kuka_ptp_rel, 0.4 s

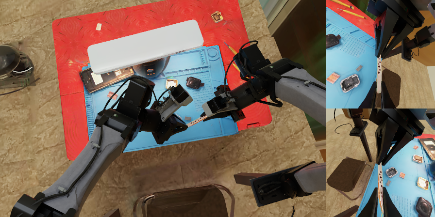R joints 11 95 56 -49 -55 -88, 246 -117 95, -14 81 -57, 99 17 -1, 11. L joints -40 105 69 -25 47 14, 238 -45 99, -22 -76 -61, -85 -16 51, 10. Camera 140 37 817, 22 -6 -97, -27 -96 0

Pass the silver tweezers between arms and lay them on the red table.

R: PTP_REL {A1 0.00, A2 0.01, A3 -0.05, A4 -0.02, A5 0.00, A6 -0.01}
R: GRIP(3.4)
L: PTP_REL {A1 -0.06, A2 0.00, A3 0.00, A4 0.03, A5 -0.02, A6 -0.04}
L: GRIP(24.1)
